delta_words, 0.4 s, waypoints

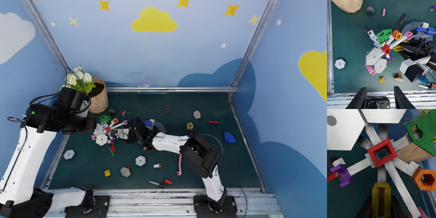R -229 730 445, -78 44 44, 13 -58 80, 22. L -312 559 363, 0 89 45, 100 -1 1, 41. Camera 889, 0 77 63, 100 0 0

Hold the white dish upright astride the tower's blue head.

R right 70 up 34 near 1 tipaway 22 cw 6 tipright 30 close 22 L right 0 close 1
